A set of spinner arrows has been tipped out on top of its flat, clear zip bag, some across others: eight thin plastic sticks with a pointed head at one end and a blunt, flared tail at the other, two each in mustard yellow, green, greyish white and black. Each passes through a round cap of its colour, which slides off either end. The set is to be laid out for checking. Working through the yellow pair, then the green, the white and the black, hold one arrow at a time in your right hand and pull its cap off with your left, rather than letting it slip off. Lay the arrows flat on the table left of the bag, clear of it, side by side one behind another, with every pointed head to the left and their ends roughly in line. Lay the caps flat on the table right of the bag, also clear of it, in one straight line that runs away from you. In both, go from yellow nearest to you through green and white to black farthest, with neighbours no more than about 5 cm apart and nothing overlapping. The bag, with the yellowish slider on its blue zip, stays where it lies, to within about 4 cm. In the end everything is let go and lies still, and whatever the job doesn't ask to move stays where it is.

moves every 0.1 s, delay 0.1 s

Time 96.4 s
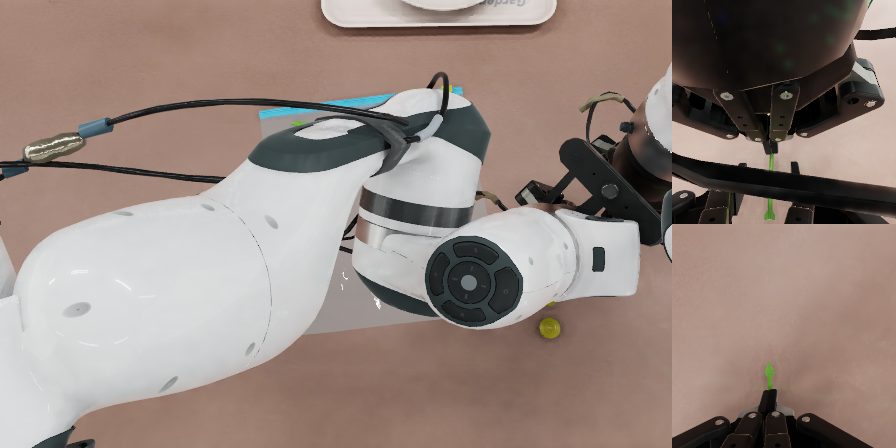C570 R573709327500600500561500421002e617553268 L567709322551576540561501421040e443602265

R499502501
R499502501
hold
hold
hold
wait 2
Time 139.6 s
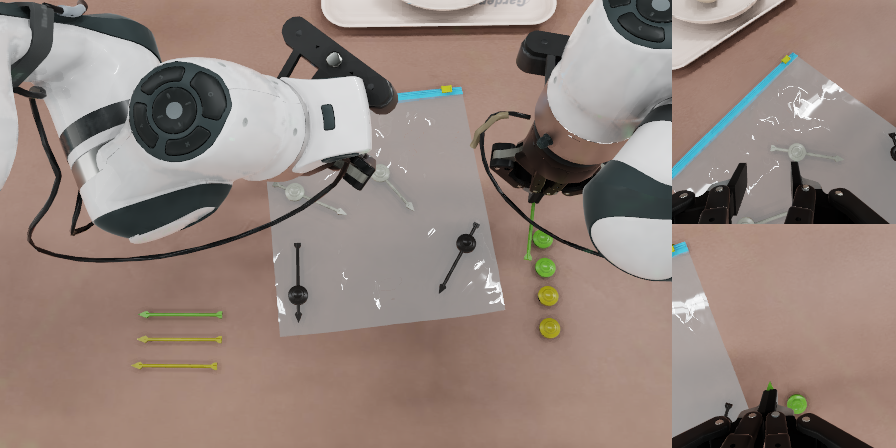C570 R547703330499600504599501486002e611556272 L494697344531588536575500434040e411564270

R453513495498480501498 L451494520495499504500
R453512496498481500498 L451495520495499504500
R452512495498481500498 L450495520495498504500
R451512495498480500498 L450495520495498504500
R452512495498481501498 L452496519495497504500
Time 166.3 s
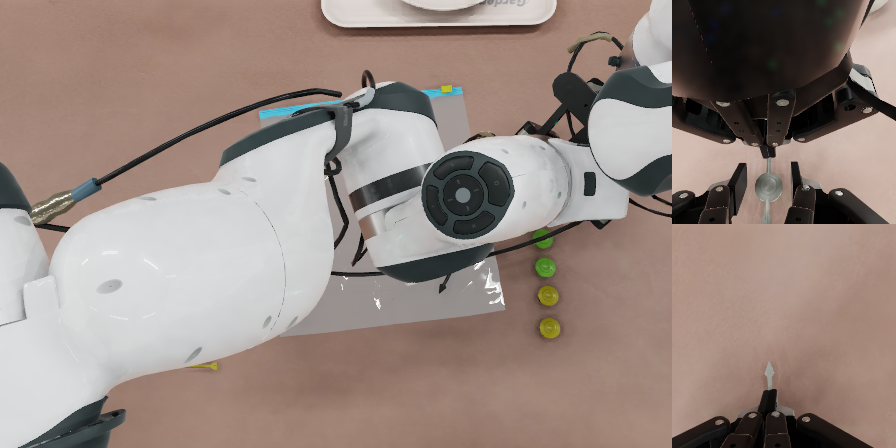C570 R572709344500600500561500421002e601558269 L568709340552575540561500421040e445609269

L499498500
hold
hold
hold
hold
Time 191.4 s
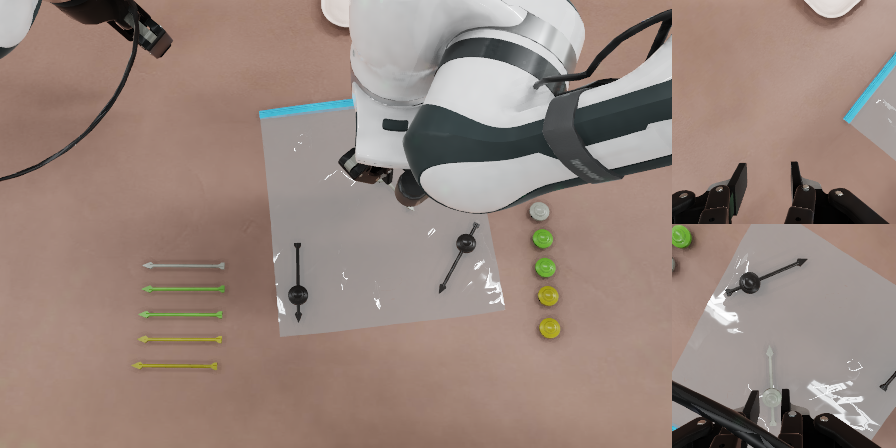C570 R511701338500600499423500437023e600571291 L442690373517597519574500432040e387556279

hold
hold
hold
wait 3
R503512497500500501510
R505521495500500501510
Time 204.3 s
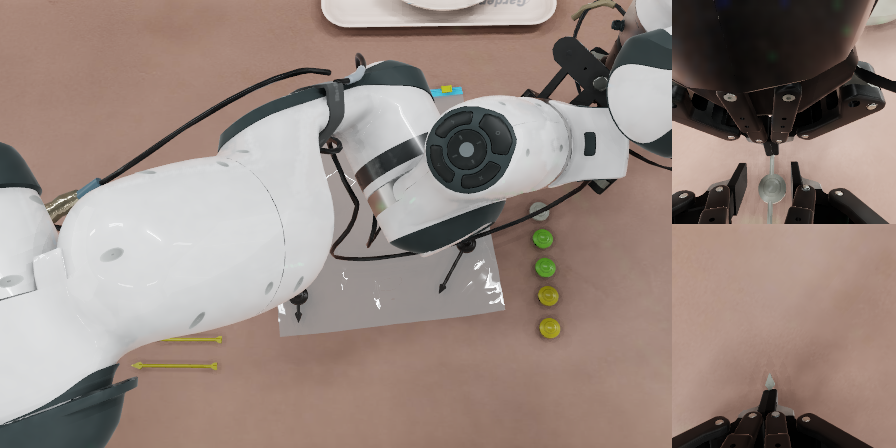C570 R574709354500600500561500421002e608560278 L569709350552575541561500421040e444614274

L499498499
L499498499
L498499499
L498499499
L498499499
L498499499
L498499499
L498499499
L498499499
L498499499
L498499499
L498499499
L498499499
L498499499
L498499499
L498500499
L498500499
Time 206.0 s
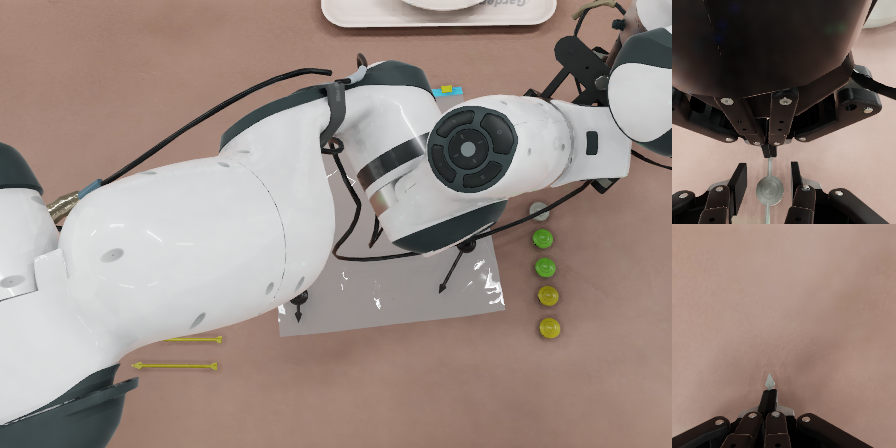C570 R574709354500600500561500421002e608560279 L569709350552575540561500421040e445614274

L498501499
hold
hold
hold
hold
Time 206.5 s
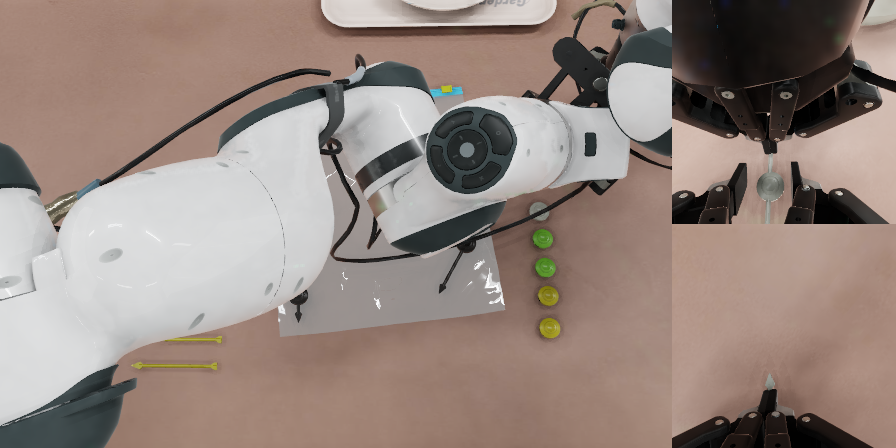C570 R574709354500600500561500421002e608560279 L568709349552576540562500421040e444613274

hold
L501499501500501500460
L501499501500501500460
L501499501500501500461
L500500501500501500475
L500500500500501500480
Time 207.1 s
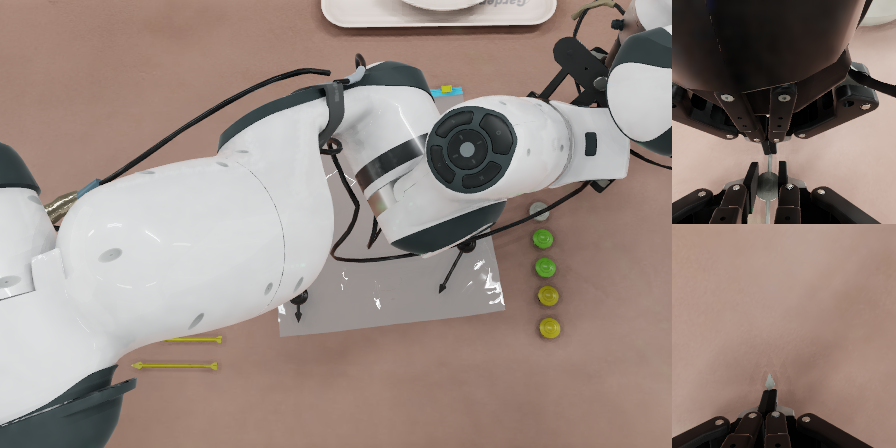C570 R574709354500600500561500421002e608560279 L568709349552575540561500421020e444613274

L500500500500500500480
L500500500500500500480
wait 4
L497498497
L494496494
L489495490
L485494486
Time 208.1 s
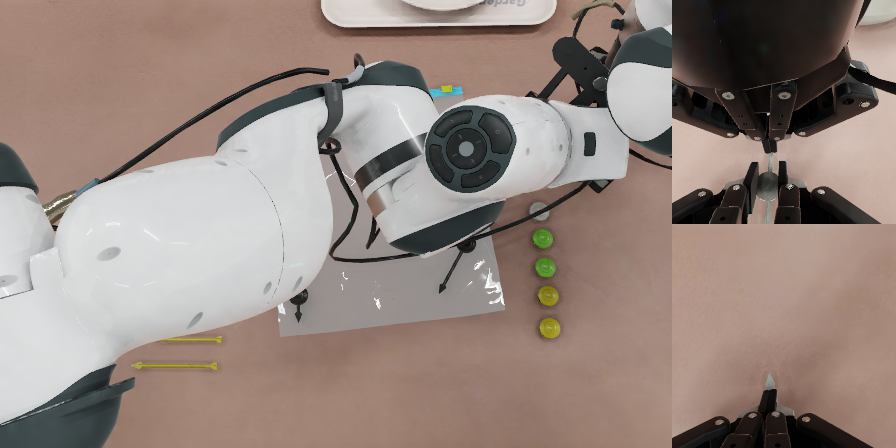C570 R574709354500600500561500421002e608560279 L567708349551576540561500421020e444611273

L481494482
L479495480
L478495479
L477495480
L479498484501495500490
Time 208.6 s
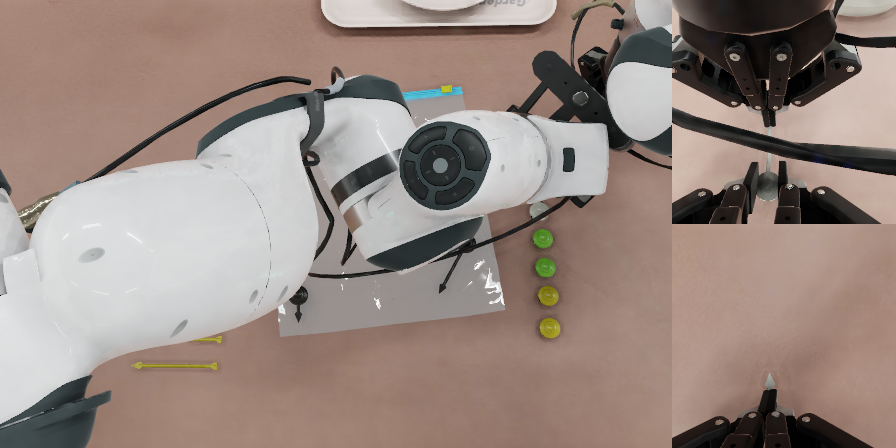C570 R574709354500600499561500421002e608560279 L561708343552576539561500421020e443605269

L482500488501491500490
L488504494501484499490
L494507497502479498490
L499510500502481499490
L504512502503486498490
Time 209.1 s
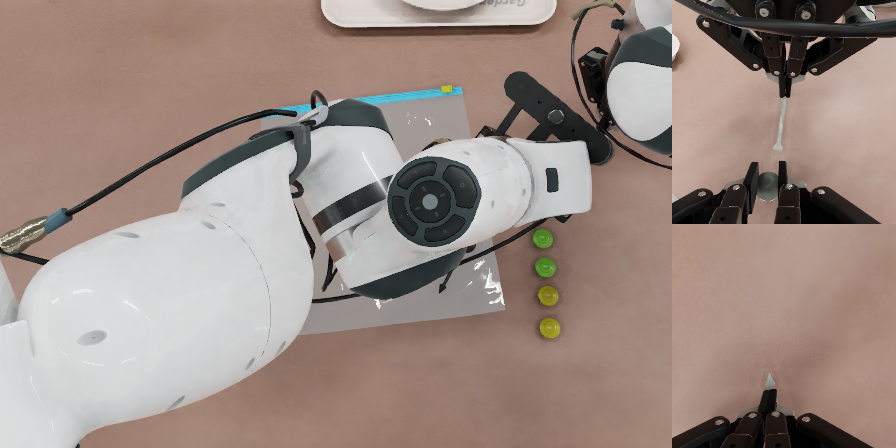C570 R574709354500600499561500421002e608560279 L554710340543578546573500432020e444602260

L508512503503491498490
L509512507503494498490
L511511508503496498490
L512508507503497498490
L514507505503498497490
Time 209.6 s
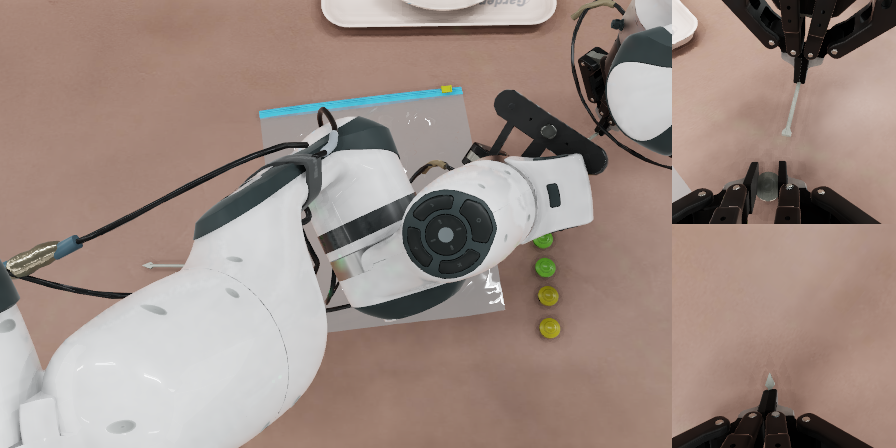C570 R574709354500600499561500421002e608560279 L553714340540578549577500437020e446606255

L514507504503498497490
L514505504503499497490
L514504504503499497490
L514502504503499497490
L514501504503499497490
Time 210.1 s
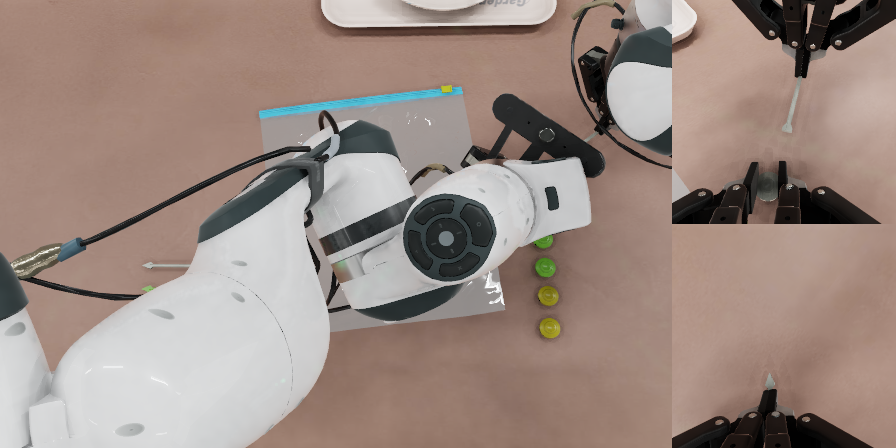C570 R574709354500600500561500421002e608560279 L552715340539578549578501437020e446608255

L514501504503499497490
L514501504503499497490
L513501504503499498490
L510502502503499498490
L507501501
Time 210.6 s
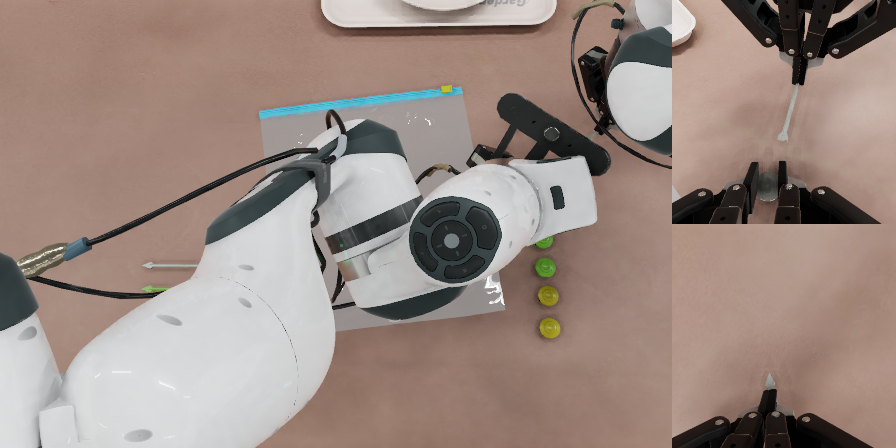C570 R574709354500600500561500421002e608560279 L555715341540576551578500438020e447610255

L503500500
hold
L498498501
L497498502
L497499500
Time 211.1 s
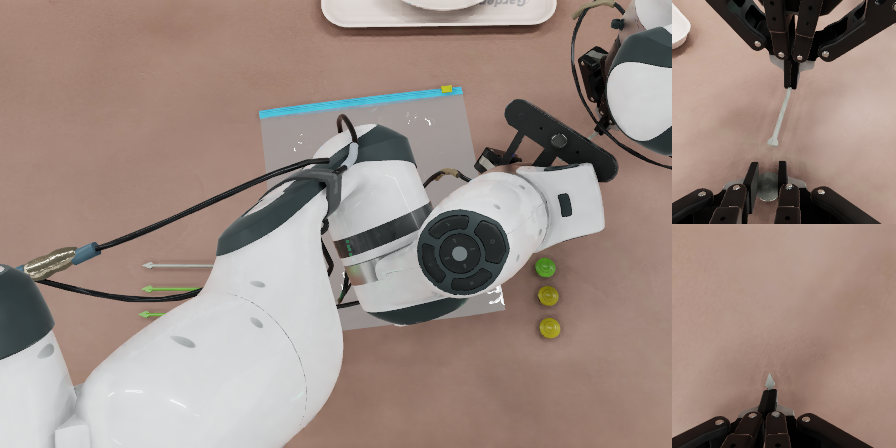C570 R574709354500600500561500421002e608560279 L557716341541575552578500438020e448613254

L497499499
L497500499
L497500499
L497500499
L497500499
L497500499
L497500499
L497500499
L498499499
L499498498
L500498498
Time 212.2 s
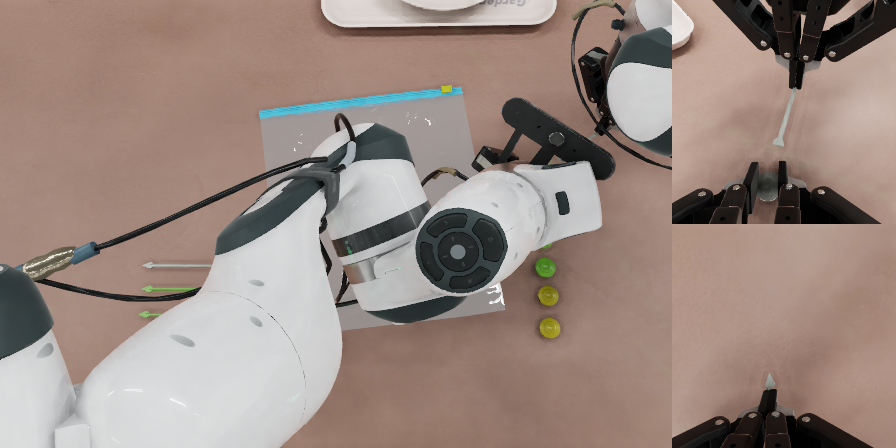C570 R574709354500600500561500421002e608560279 L556716342540575552579501438020e448612254

L500499498
hold
hold
hold
hold
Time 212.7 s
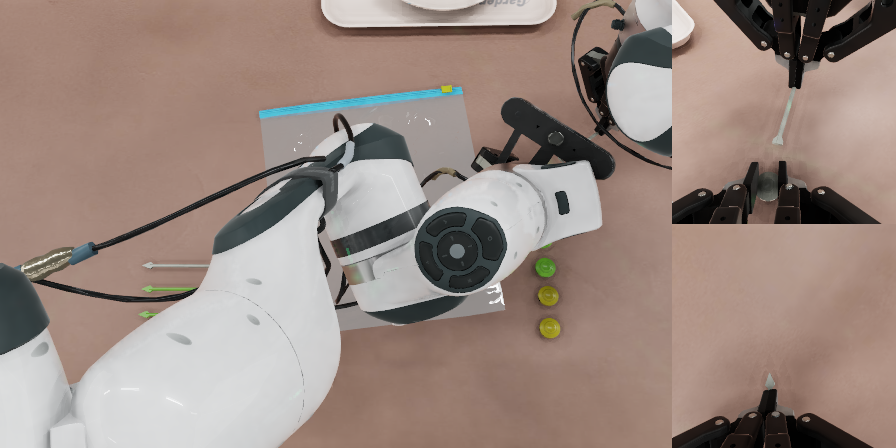C570 R574709354500600500561500421002e608560279 L556715341540576552579500438020e448612254

hold
hold
L501500501500501501520
L501500501500501501520
L501500500500501501520
L501499500500501501514
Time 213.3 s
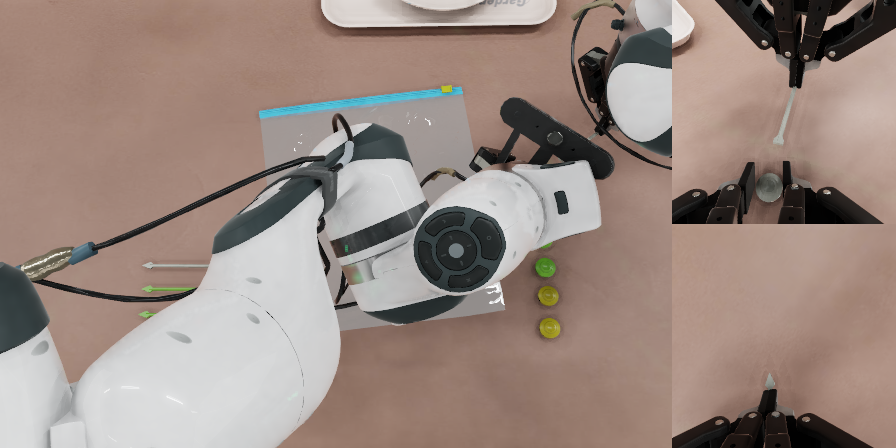C570 R574709354500600500561500421002e608560279 L556716341540576551579500438039e448612254

hold
hold
hold
hold
hold
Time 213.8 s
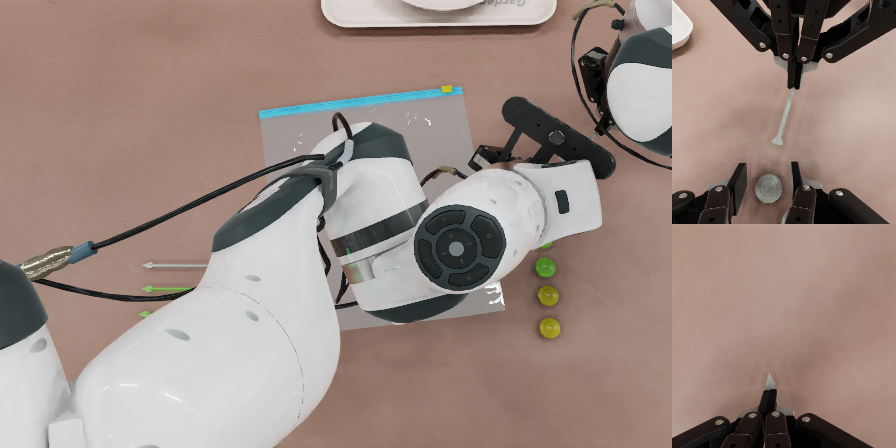C570 R574709354500600500561500421002e608560279 L556715341540576551578500438040e447610254

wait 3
L500488501
L501475501
L489467497
L475464493498500502500
L462469490497500503500
R500500499500494500498 L451477491496500504500
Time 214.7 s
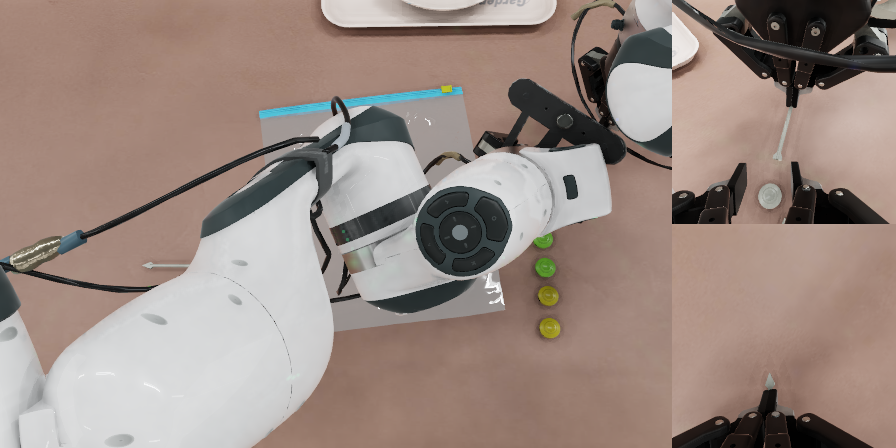C570 R574709354500600500561500421002e608560279 L554706342541576550578500437040e445603254

R500500499500488500498 L445483492495500504500
R500500500500484500498 L446488494496500504500
R490497497501481500498 L446491499496501503500
R479493494501480500498 L446492503496501502500
R471491492501480500498 L448493506496501501500
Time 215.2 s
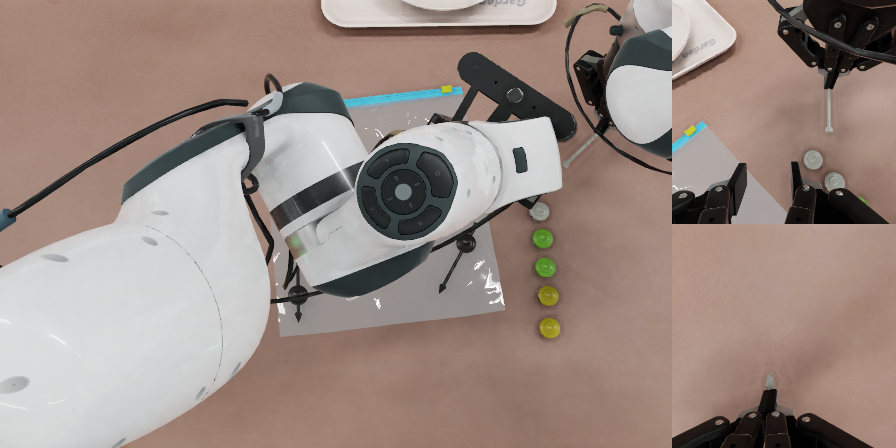C570 R572709353500600500573500431002e607560278 L538701342536581546578502437040e438588256

R466490491501480500498 L447493508497501501500
R464490492501480501498 L447492508497501501500
R465491493500480500498 L449492507497501501500
R465493493500480500498 L448492507497501501500
R465495493500479500498 L448492508496500501500
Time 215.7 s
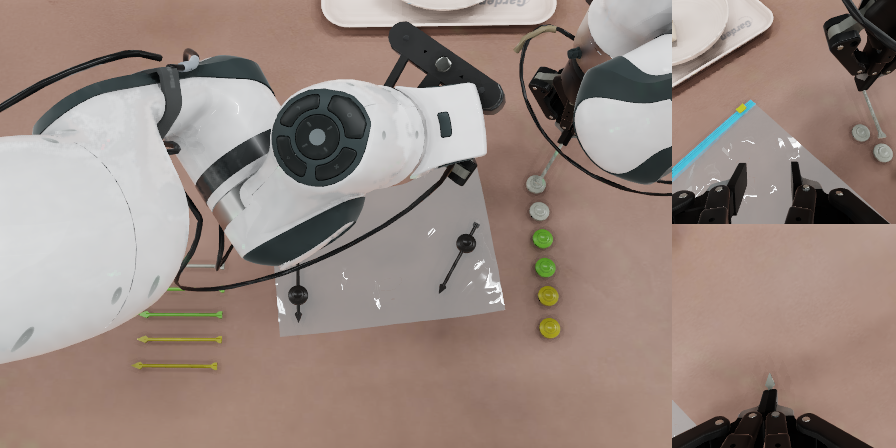C570 R559707350499600502587502450002e606560277 L520700347533584542577502436040e430578263

R466497493500480500498 L449492508497500501500
R465500493499480499498 L449492508497500501500
R464501493499480499498 L449492508497500501500
R464503494499480499498 L450492508497500500500
R463505495500480499498 L449492508497500500500
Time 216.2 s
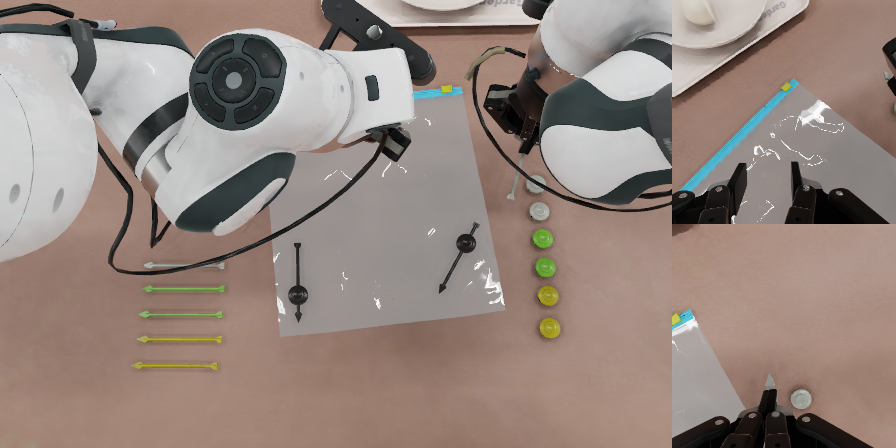C570 R547704346497600504596504472002e603560276 L503698352530588538576502435040e420570269

R462507496500480499498 L448492509497500501500
R463508496499480498498 L450492509497500501500
R462508496499480498498 L449492508497500501500
R461508497499480499498 L449493508496500502500
R462508497500480499498 L449494507496500502500
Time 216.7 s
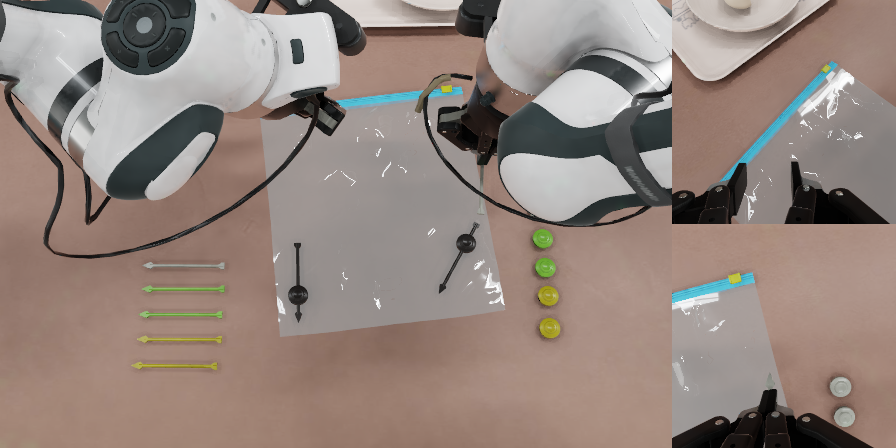C570 R534704342496600504600504495002e600562276 L486696357529590534575501434040e409564275

R461508496500480499498 L448494507496499502500
R461508495500480498498 L448494507496499502500
R461508495499480498498 L450495506496499502500
R461508496499480499498 L449495506495499502500
R460508496499480499498 L449495507495499502500
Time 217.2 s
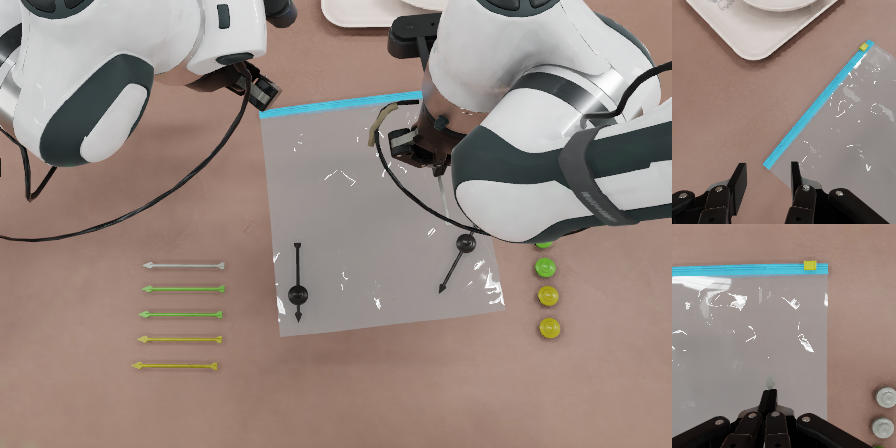C570 R521704339495600505598504519002e595565277 L469694362526592530574502433040e398559278

R461508497500480499498 L450495507495498502500
R461508496500480499498 L450495507495498502500
R460508495500480499498 L451495506495498502500
R461508495500481498498 L454495505496498501500
R460508495500480498498 L453495505496497501500
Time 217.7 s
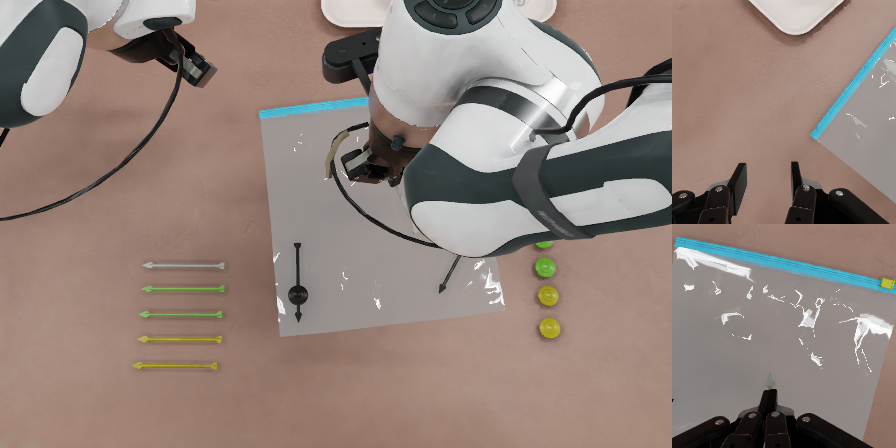C570 R508704336493600506591504541002e591568279 L451692368521594525573502431040e390556279

R459508496500480498498 L452495506495497501500
R460508496500481499498 L454495505495497501500
R458508496500480499498 L453495507495498501500
R457508495500479499498 L452495508496498501500
R460508496500481499498 L457496507496497501500
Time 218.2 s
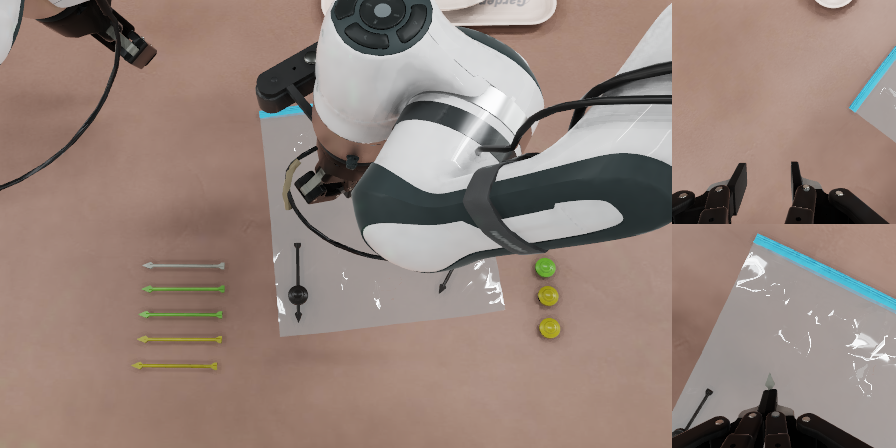C570 R495704333492599507579502562002e586573280 L434690372518596521572502430040e384555278

R457509495500479499498 L470497503497497500500
R454509494500478499498 L484498500498497499500
R462509496500482499498 L495499498499497498500
R458509496500481499498 L498500497499497498500
R456509495500479499498 L498501497499497498500
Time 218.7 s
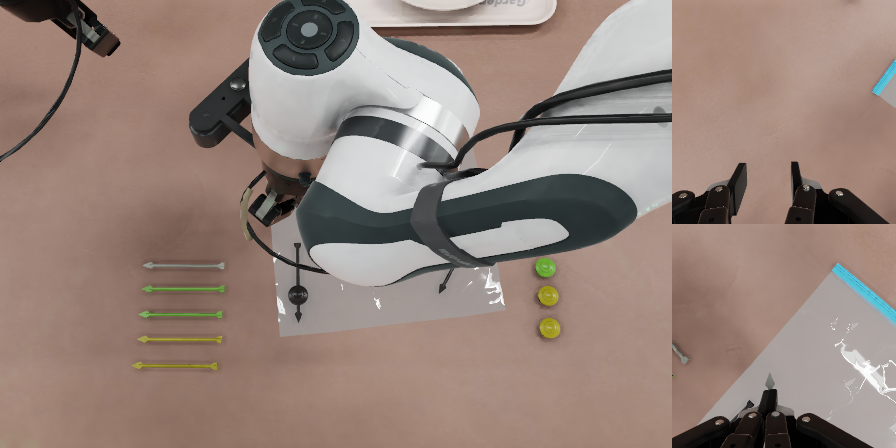C570 R481704329491599507562501579002e580579281 L427690374516597519572502430040e382554277

R463508497500483499498 L498501497499497498500
R459508496500481499498 L498500498499497498500
R456509496501479499498 L498500498
R463508497500483499498
R459509496500482499498
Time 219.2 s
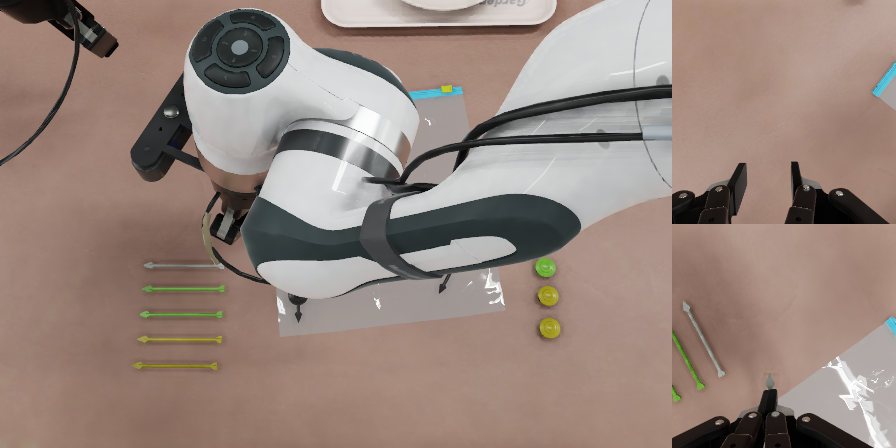C570 R468704326489599507541498591002e575586282 L427690373517597519574500433040e382554277

R456511496500480499498
R464510498500483499498
R461514497500482499498
R462517498501482499498
R466517499500484499498
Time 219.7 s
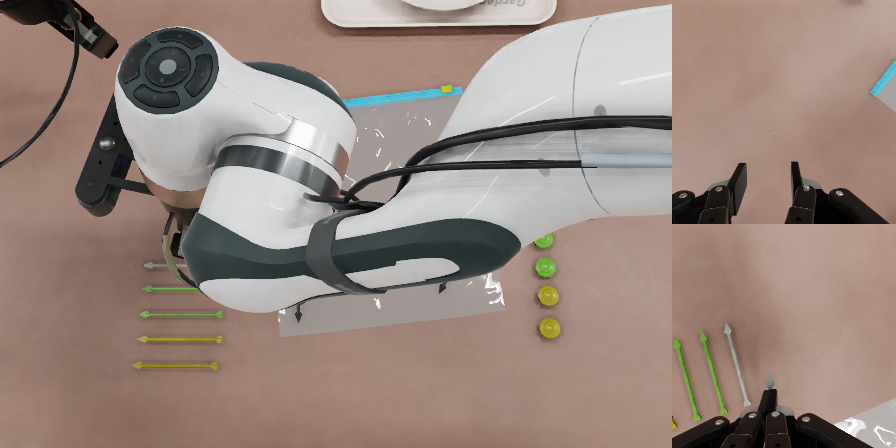C570 R456705322488599507519495598002e569595282 L427690373518597519574500433040e382554277

R468519500500486500498
R473519501500488500498
R477518502500489500498
R483515503499492499498
R488516504499495499498
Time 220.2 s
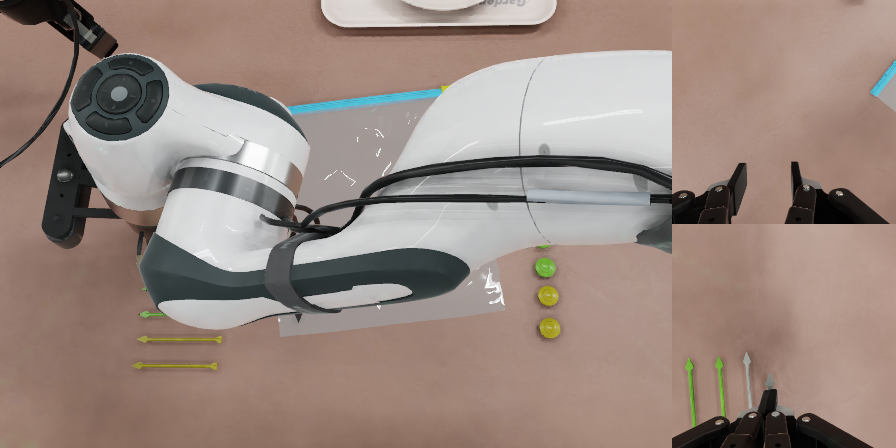C570 R447709320487599507504493600002e564605281 L427690373518597519574500433040e382554277

R492516506498497499498
R495517506
R496516506
R497516505
R498516504
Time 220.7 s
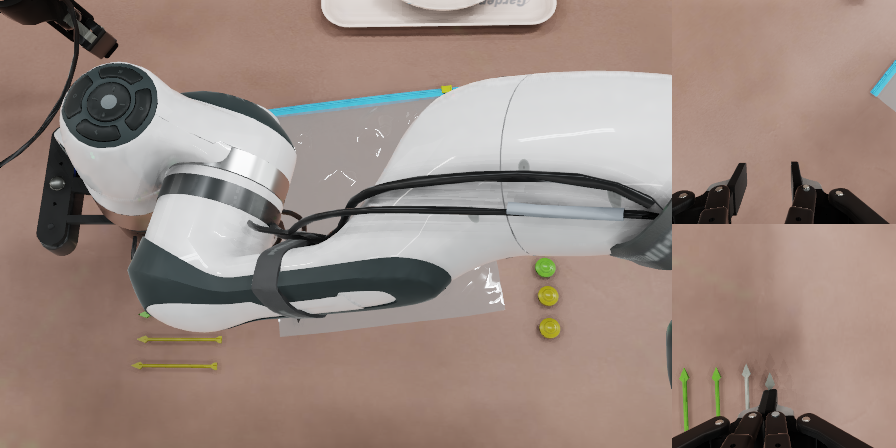C570 R445712321487599507502493600002e562610281 L427690373518597519574500433040e382554277

R499515504
R499512504
R499510505
R499508505
R499507505
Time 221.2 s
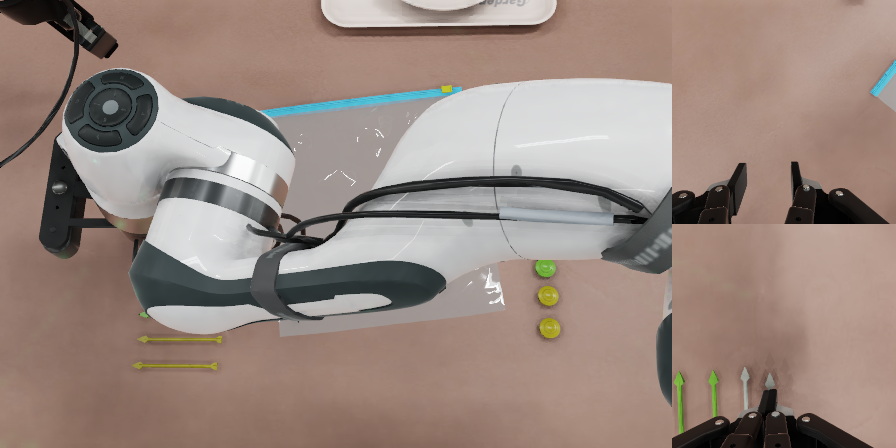C570 R445714321487599506502494600002e561612281 L427690373518597519574500433040e382554277

R499507504
R500508504
R499507504
R499505503
R499502503
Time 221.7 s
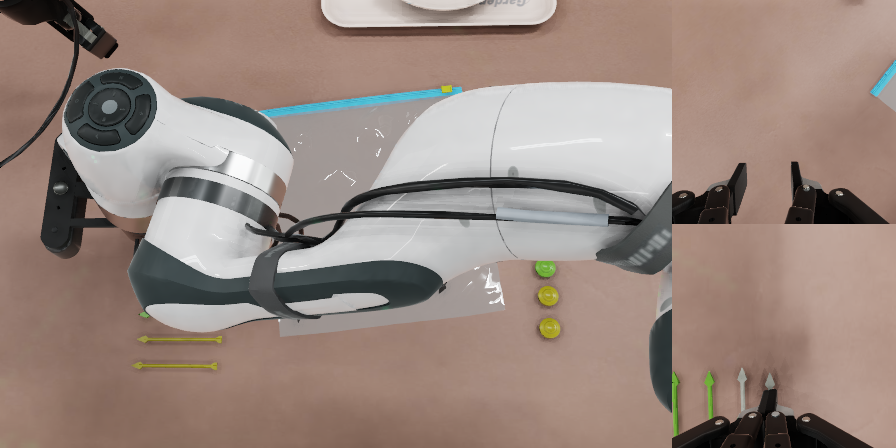C570 R445716321488599506501494600002e561614281 L427690373518597519574500433040e382554277

hold
hold
R501499499
R501499498
R501499498
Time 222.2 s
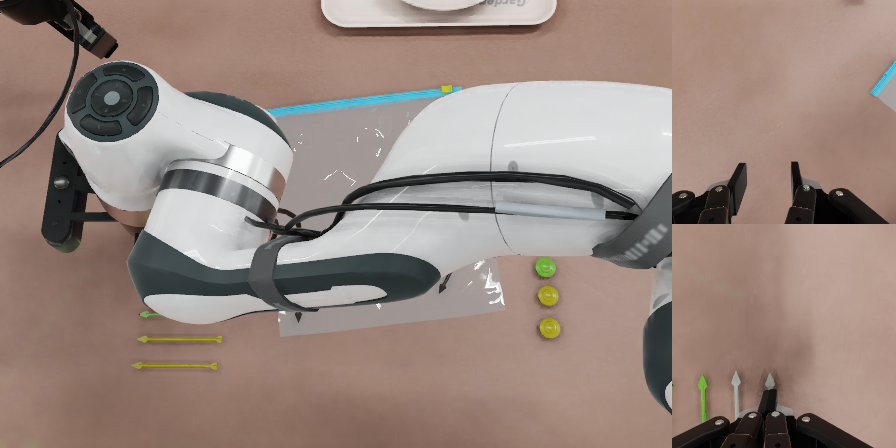C570 R444716322488599505502495600002e561616282 L427690373518597519574500433040e382554277

R502499498
R502499499
R502499499
R502499499
R502499499
R502499499
R502499499
R502499499
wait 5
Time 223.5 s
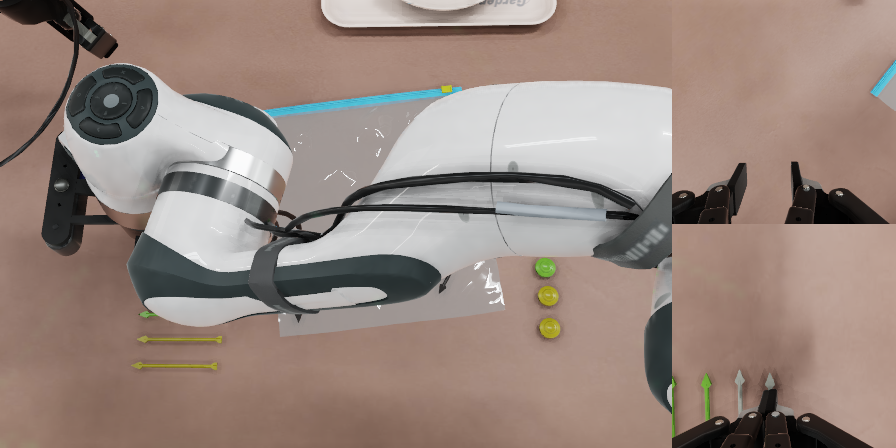C570 R444716321488599505501495600002e561615282 L427690373518597519574500433040e382554277

hold
hold
R500501502
R500501502
hold
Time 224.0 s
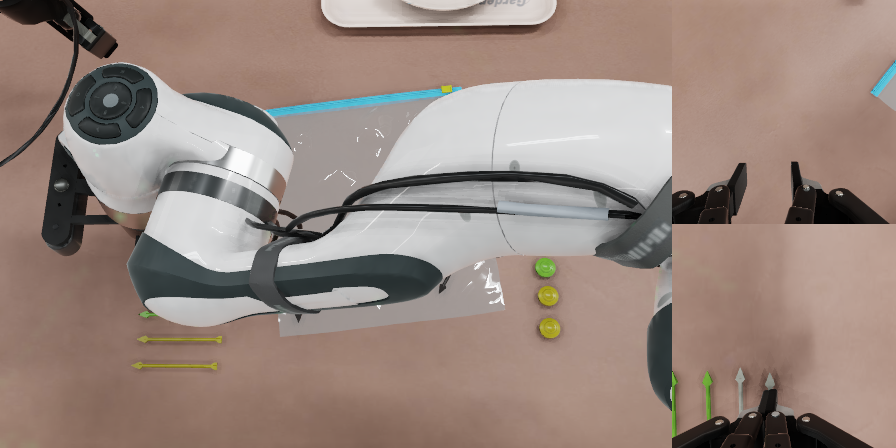C570 R445716322488599505501495600002e561614282 L427690373518597519574500433040e382554277

hold
hold
hold
R498500500500500501521
R499501499500500501521
R499501499500500500520
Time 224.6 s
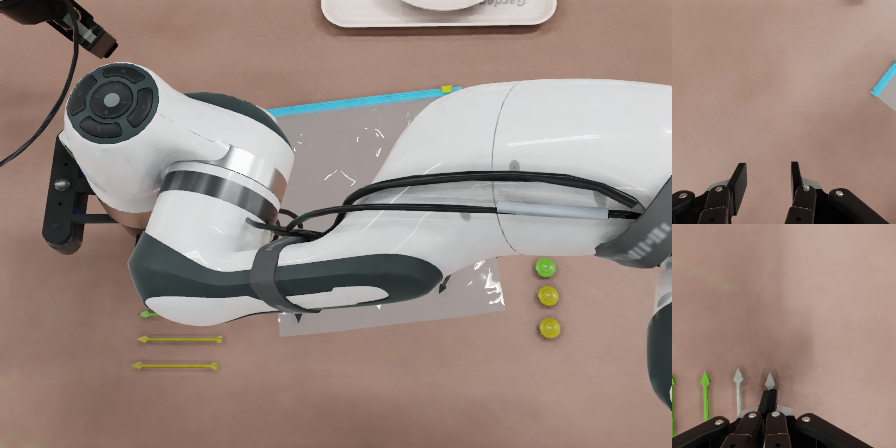C570 R444716322488599505501495600014e561614282 L427690373518597519574500433040e382554277

R500501500500500500508
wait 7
R500486500
R500473500
R510467497499506499500
R522466494498511497500
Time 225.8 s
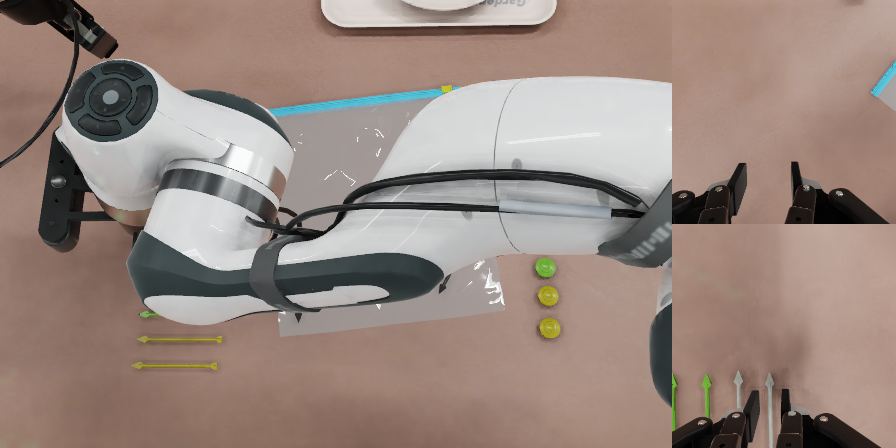C570 R443712323486599506502494600022e562611282 L427690373518597519574500433040e382554277

R535472490496516496500
R544478488495518495500
R550486486494520495500
R552490485494520496500
R552494484494521497500
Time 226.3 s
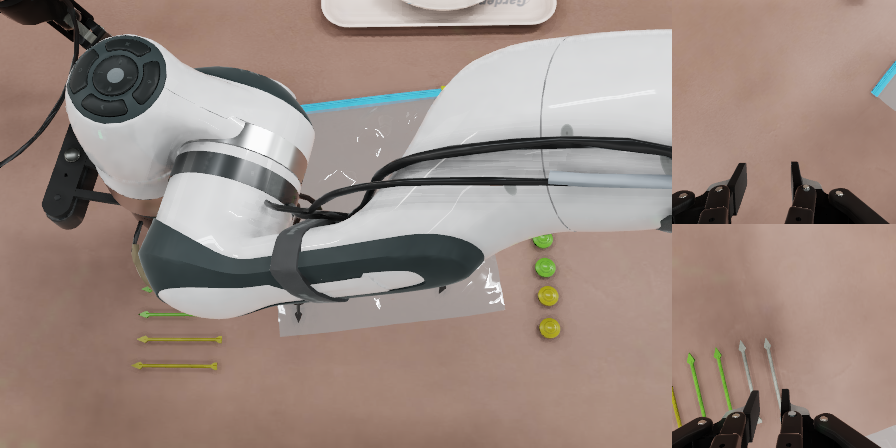C570 R455704320492600506525496597022e567597281 L427690373518597519574500433040e382554277

R551495483495521497500
R551494483495521498500
R548493483496520498500
R536493486496515499500
R531493487497513499500
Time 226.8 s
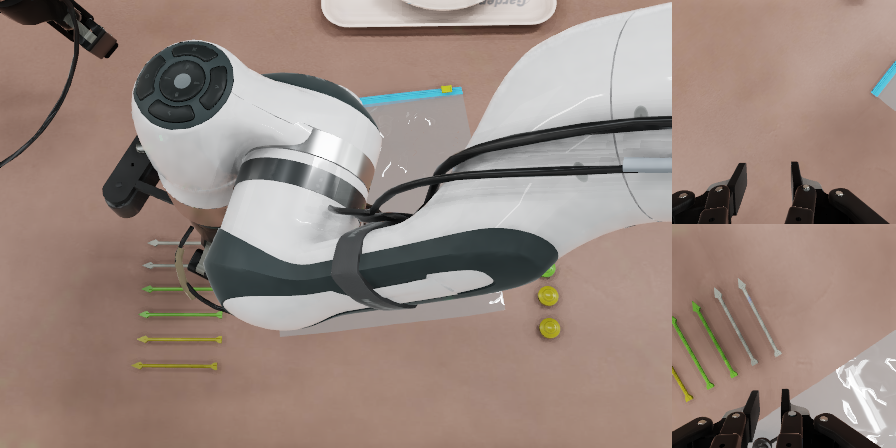C570 R472704316498600504548498588022e574585280 L427690373518597519574500433040e382554277

R525494489497512500500
R522495489497511500500
R518495490497510500500
R515494491497508501500
R511494492497507501500
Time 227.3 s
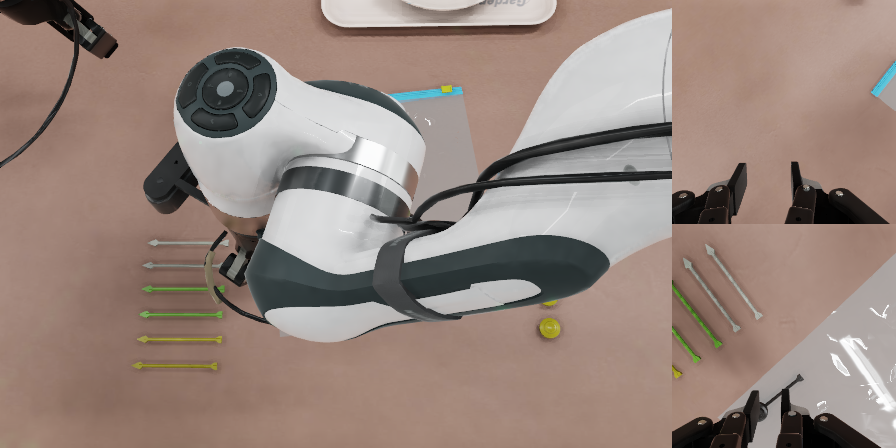C570 R480703314501600503559497581022e578578277 L427690373518597519574500433040e382554277

R509494493497506501500
R508495493497506501500
R507495493497506501500
R507495493497506502500
R504495494498504502500
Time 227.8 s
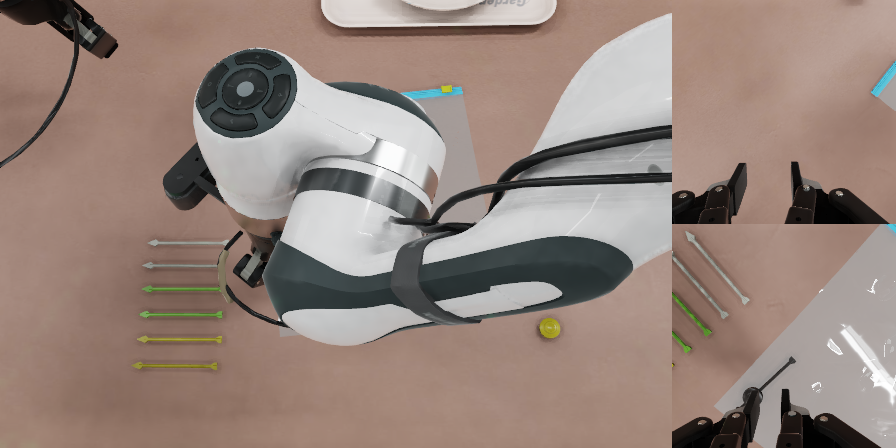C570 R484703313502600502564497576022e580576276 L427690373518597519574500433040e382554277

R502494495498526502500
R499494495498548502500
R497494495499566502500
R495495494500573502500
R494495493500552502500
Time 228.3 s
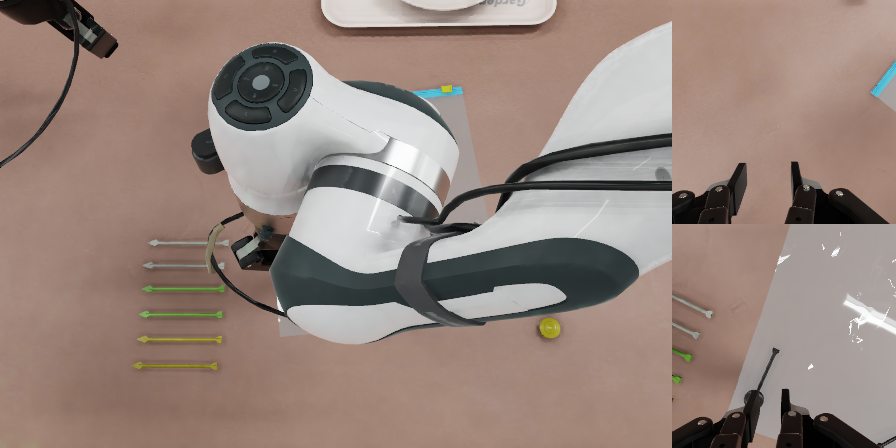C570 R486703313502600501596497528022e580574274 L427690373518597519574500433040e382554277

R494495493499530503500
R495495494498512503500
R496495496498505503500
R496496496498502502500
R495496495
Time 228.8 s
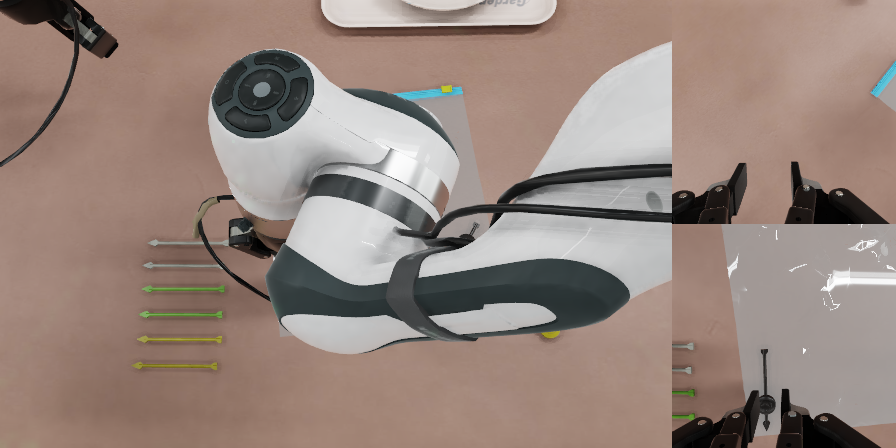C570 R486703312502600501600498503022e579574271 L427690373518597519574500433040e382554277

R496496495
R497497496
R498498498
hold
hold
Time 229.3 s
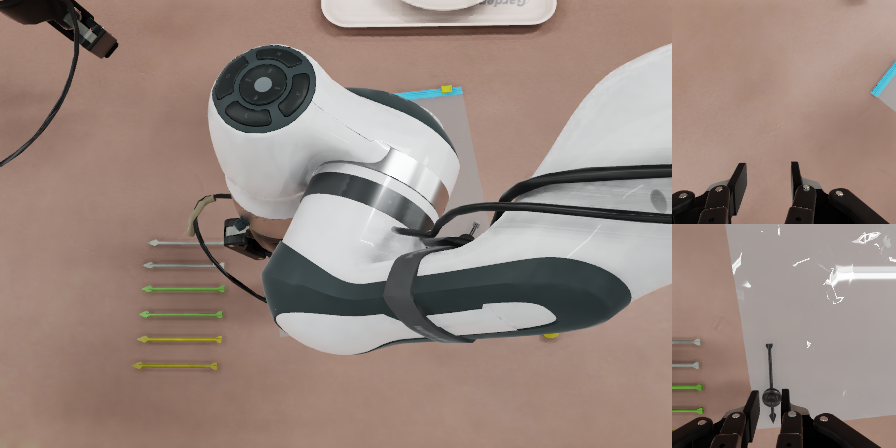C570 R485701311500600500600500502022e579573271 L427690373518597519574500433040e382554277

hold
hold
hold
hold
hold
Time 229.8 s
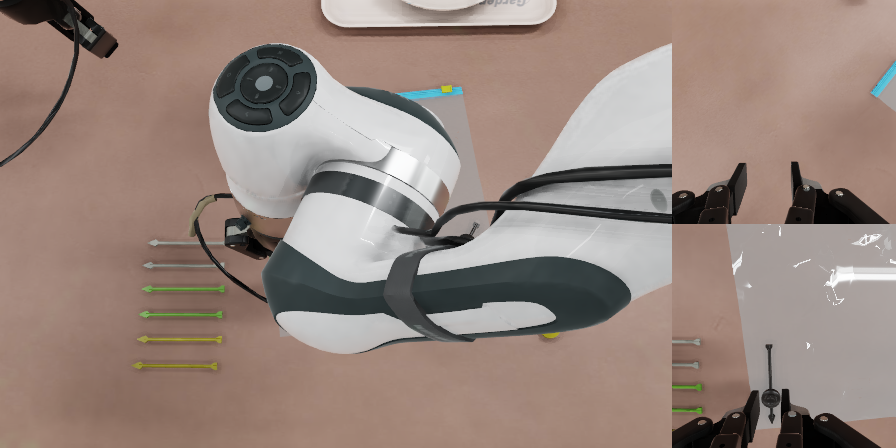C570 R485701311500600500600500503022e579573271 L427690373518597519574500433040e382554277

hold
R497512504500500500510
R495521508500500500510
R494524508500500500510
R493529509
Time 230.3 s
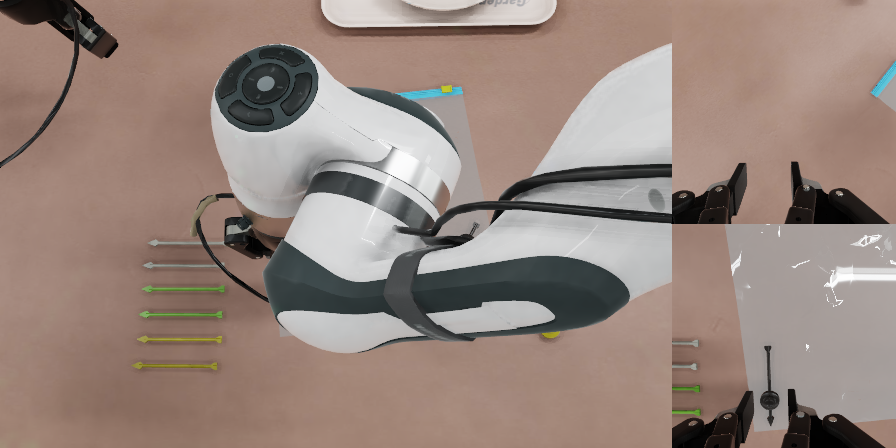C570 R485703312500600500600500503032e578574271 L427690373518597519574500433040e382554277

R491529508
R490526508
R489523507
R489520506
R490518505
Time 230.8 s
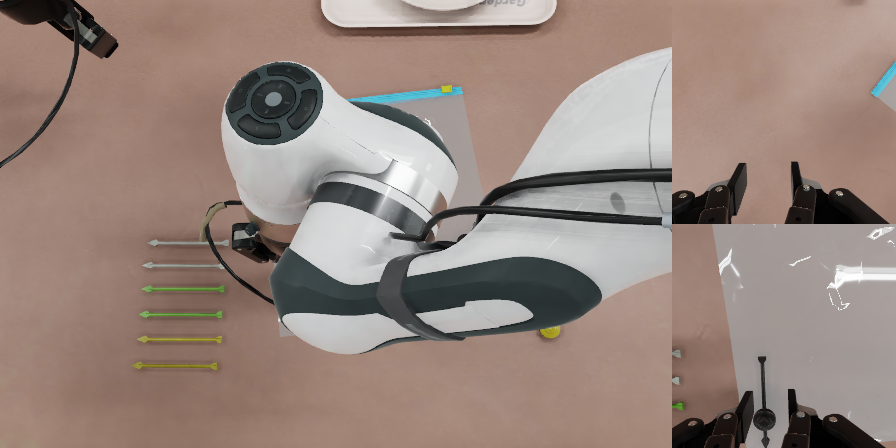C570 R486710313501600500600499503032e576577273 L427690373518597519574500433040e382554277

R490514505
R491514505
R491515504
R491515504
R492515504
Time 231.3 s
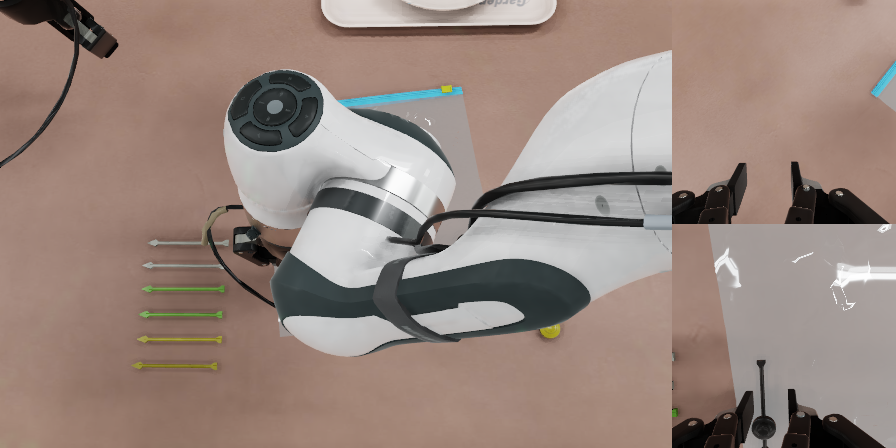C570 R486713313500600500600500503032e575579274 L427690373518597519574500433040e382554277

R492513504
R491511504
R491509504
R491508505
R491508505
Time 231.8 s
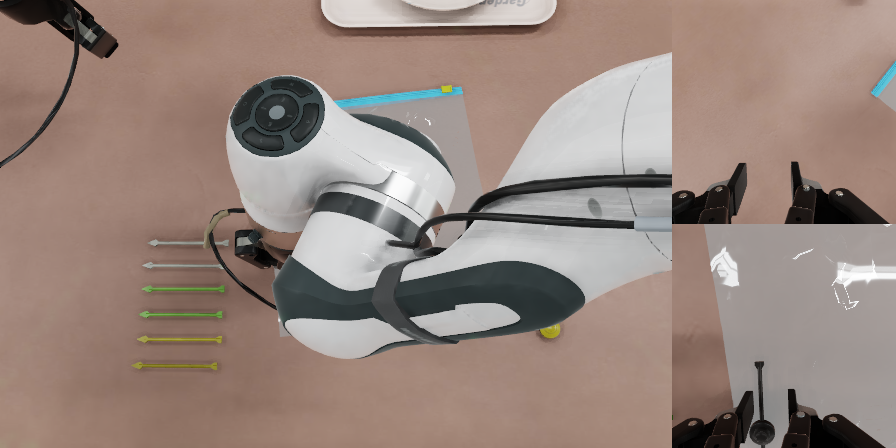C570 R486714313500600499600500503032e574580274 L427690373518597519574500433040e382554277

R491508505
R492507504
R494506503
R497504502
hold
